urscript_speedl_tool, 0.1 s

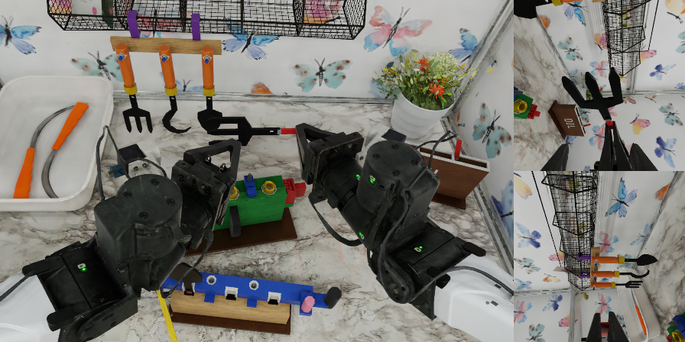R 94 413 378, -41 13 90, 7 99 -11, 9. L -15 412 317, 44 15 88, 18 -98 8, 54. Camera 698, 5 80 60, 100 -6 0

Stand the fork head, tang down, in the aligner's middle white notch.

speedl(in_tool([-0.032, 0.003, 0.004, 0.03, -0.02, 0.13]), a=5) # right
rq_move(255) # right
speedl(in_tool([-0.002, -0.002, 0.014, -0.06, 0.02, -0.15]), a=5) # left
rq_move(110) # left
